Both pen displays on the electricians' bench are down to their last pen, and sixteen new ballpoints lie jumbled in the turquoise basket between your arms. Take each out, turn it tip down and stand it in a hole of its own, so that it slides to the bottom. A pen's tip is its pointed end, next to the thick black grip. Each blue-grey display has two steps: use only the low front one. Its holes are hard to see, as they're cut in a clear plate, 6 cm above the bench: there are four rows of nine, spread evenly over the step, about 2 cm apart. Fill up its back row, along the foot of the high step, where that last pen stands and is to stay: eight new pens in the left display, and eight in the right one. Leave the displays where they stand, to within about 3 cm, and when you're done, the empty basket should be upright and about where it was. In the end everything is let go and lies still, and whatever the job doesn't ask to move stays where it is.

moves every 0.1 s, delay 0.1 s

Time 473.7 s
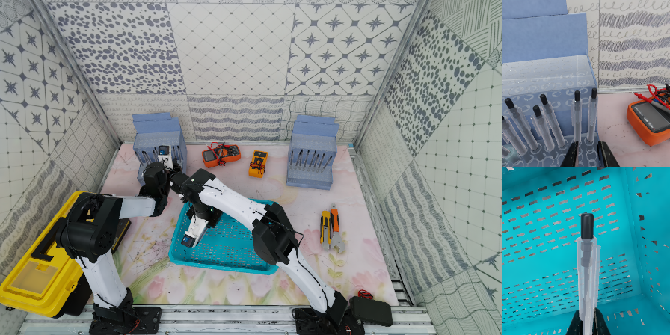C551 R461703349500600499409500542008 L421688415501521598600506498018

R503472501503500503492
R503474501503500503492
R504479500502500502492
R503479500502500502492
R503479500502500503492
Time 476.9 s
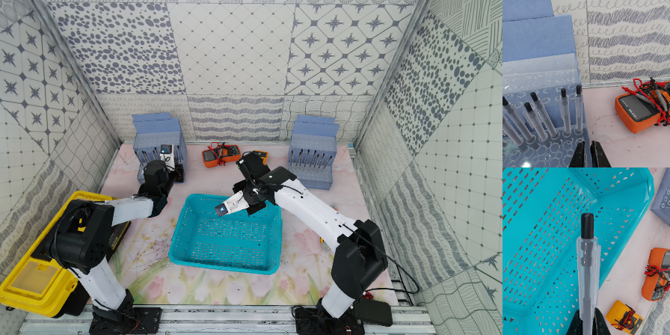C551 R490681359457585529460453578008 L426685409505531595600506493008

R515495524506512518492 L517505468485502502500
R513492526507512520492 L516507464483502502500
R511496520506510518492 L513508468484501502500
R516494524506512519492 L515505464484502502500
R517493526507513520493 L515506462483501502500
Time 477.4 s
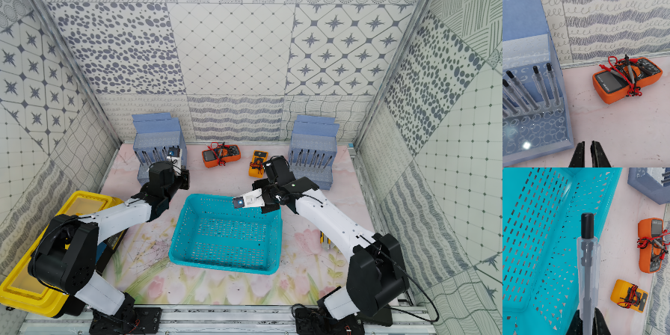C551 R500681364450576541482445581008 L435683398509544589599506487008

R514494522506510518492 L513505468485501502500
R517492524507511518493 L515501466486501502500
R518490525508512520492 L515499466485501502500
R515492521507510518492 L512497470488501502500
R519491523508511518493 L514498468487501502500
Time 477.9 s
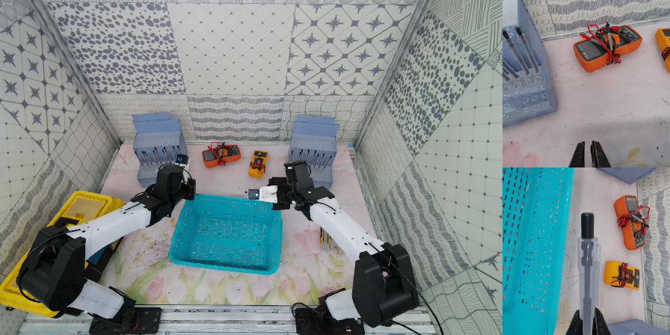C551 R512682370447566554507440580008 L443685385513559580598505480008

R520489524509512519492 L514502465486501502500
R517490521508510517493 L512503469487500502500
R520489523508511518492 L512505467487500502500
R521487524509511519493 L512507465486500503500
R520489521509510517492 L510505469488500502500
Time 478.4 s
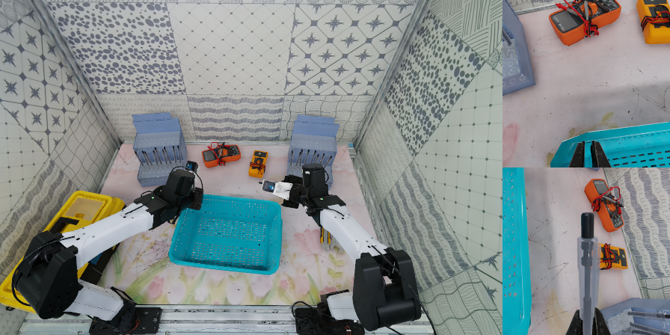C551 R522682377447554565530440574008 L450688373515571569597504476008

R523489522509511518493 L512507468487501502500
R525488524510512519493 L512510466486501503500
R520490521509510516493 L509507473489501502500
R523492522508511516493 L508509475488501502500
R526494523508512518492 L506513477486501503500
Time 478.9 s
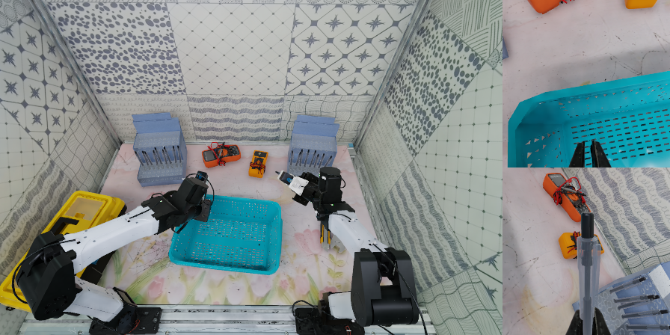C551 R533680383452541577552442563008 L456692363516579559596502472008

R523496519507510515492 L505510482488501502500
R527497520507512516493 L505509485490501502500
R528494522508513517492 L501507488492500502500
R524495519508510515492 L501504491494500502500
R528495519508512516492 L500503493495501502500
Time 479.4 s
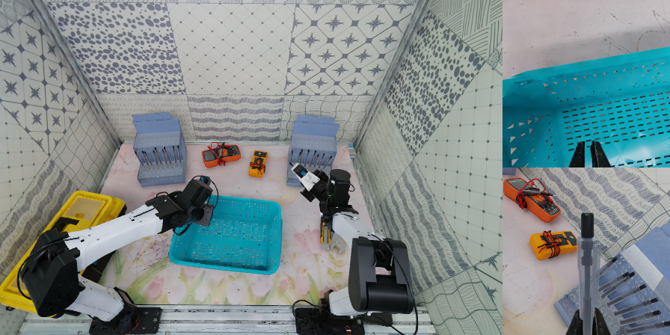C551 R545680389460530587571451550008 L458694359516584552596500471008

R531494520509514517493 L500502494496501502500
R525494517508511514492 L500501495497500502500
R530495518508513515493 L500501495497500502500
R533494519509515516493 L499501496497500502500
R539495521509519519493 L499501497497500502500
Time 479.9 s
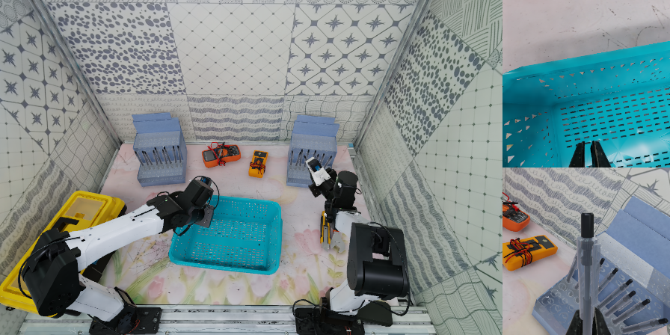C551 R554680395469520593585462536008 L458694358515585551596500470008

R541495521509521520493 L499501497
R538490520511521520493 L499501498
R536486519512522520493
R526484514511516515493
R524483512512517515493
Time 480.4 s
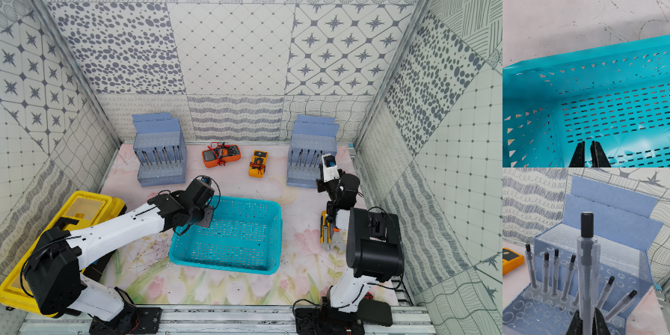C551 R566682401489513598597482514008 L458695357514586549596501471008

R522485511512518516492
R521492513511520517492
R518495513510519517493
R513494511510516514493
R511494509510512510493
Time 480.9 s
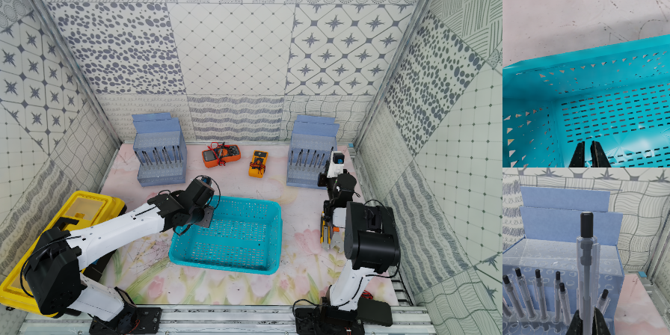C551 R572682405507509599600499493008 L458695357514586549596501471008

R510495508509509507493
R508497508509507505493
R505497508508505504492
R503497507508504503493
R502495505507503502492
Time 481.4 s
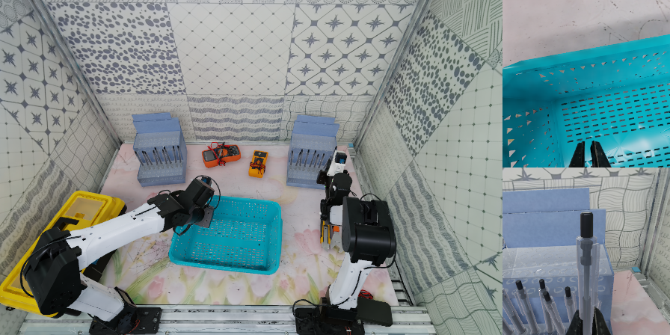C551 R575684407515507599599505485008 L458695357514586549596501471008

R501494504507502501493
R501494503507501501493
R501494503507501500493
R500494503506501500493
R500494502506501500493
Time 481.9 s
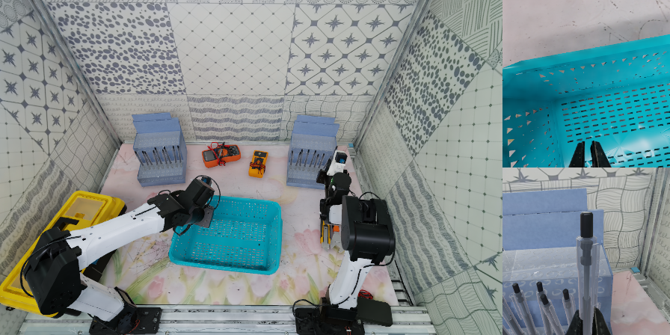C551 R575684407516506599599505484008 L458695357514586549596501471008

R500494502506501500493
R500492501506501500493
R500492501505500500493
R500492500503500500493
R500495500
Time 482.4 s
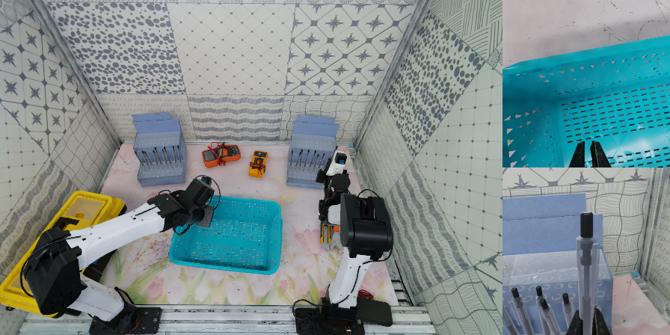C551 R575683408516501599598506484008 L458695357514586549596501471008

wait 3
R505500499 L500502501
R509500498 L500504501
R516500499 L501510504
R523501500 L501516506
R521501508 L501525509
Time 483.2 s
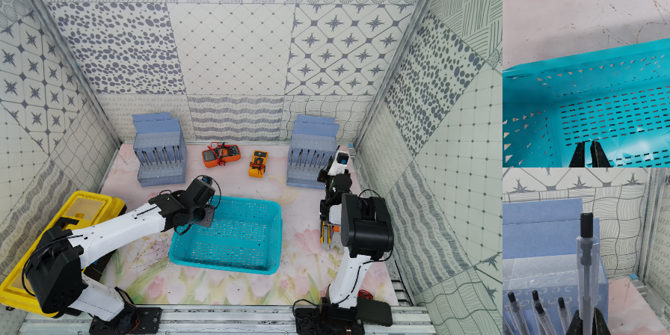C551 R579682408518500598598506482008 L459696359515586550596500471008

R514504517 L500532509
R506509524498497500493 L498536510
R503514525496497500493 L498536511
R503522518495497501493 L499531511
R503526513495498501493 L499529510
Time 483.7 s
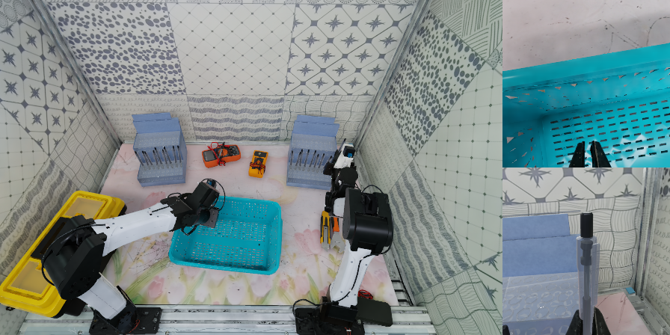C551 R583680416517496599598506483008 L461707363514586549596500471008

R500528506495499501493 L498523508
R497525503496499500492 L497519506
R495514501 L496513504
R494507501 L495510503
R495505500 L495508503
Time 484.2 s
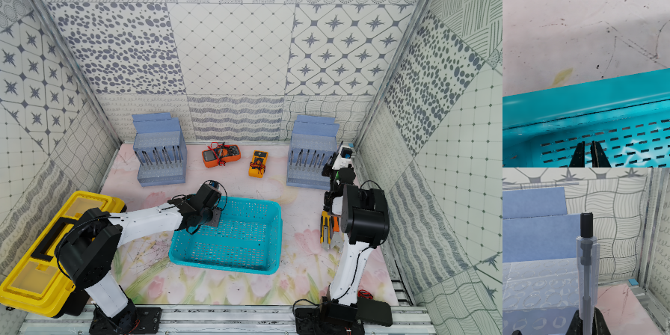C551 R583686418516500599598506484008 L462712366516585550596499471008

R496505500 L495508504
R499506500 L497506507
R500507499 L499503510
R500507499 L500501512
R500507499 L499501511
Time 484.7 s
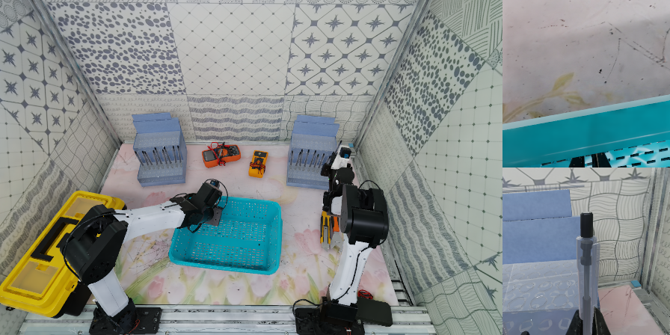C551 R582686418515499599599506485008 L463714369515586549596500471008

R500512499 L498502510
R500515499 L498502510
R499520499 L498502510
R499522499 L497502510
R499523499 L497502509
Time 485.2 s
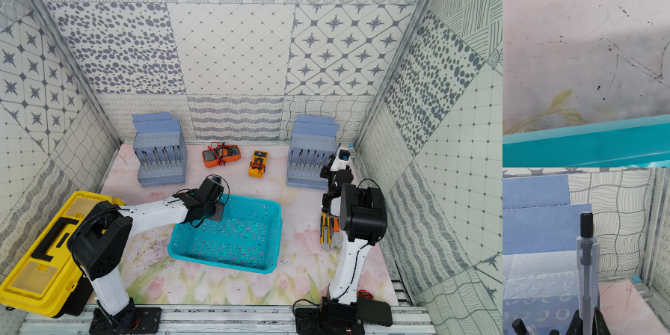C551 R582691418516501599599506484008 L464714373516585550596499471008

R499522499 L496503508
R499515498501500500514 L496503506
R499508498501500500510 L495504505
R499501499501500500508 L495504503
L494504502
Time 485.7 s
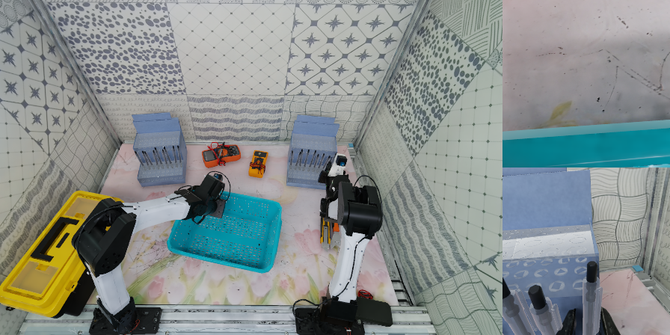C551 R582697418515501599599506485018 L465713375516585550596499471008

R499501496 L494504501
R499502494 L494503501
R497499483498500500500 L494503501
R496496474496500500500 L494503501
R496491477496500500500 L495503500
